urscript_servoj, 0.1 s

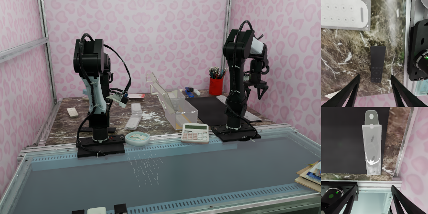R joints -51 76 57 -69 0 -55, 134 -470 116, 1 -2 -100, 6 -100 2, 74. L joints -9 62 40 -68 0 95, 143 280 82, -1 1 -100, -97 25 1, 65. Camera -1050 275 520, 92 -20 -32, -21 -98 0
servoj([-0.8978, 1.3247, 0.9949, -1.2074, 0.0063, -0.9559]) # right
rq_move(48) # right
servoj([-0.1622, 1.0861, 0.7005, -1.1915, -0.0078, 1.6636]) # left
rq_move(73) # left

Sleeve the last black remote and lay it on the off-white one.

servoj([-0.9020, 1.3338, 0.9745, -1.2115, 0.0030, -0.9604]) # right
rq_move(71) # left
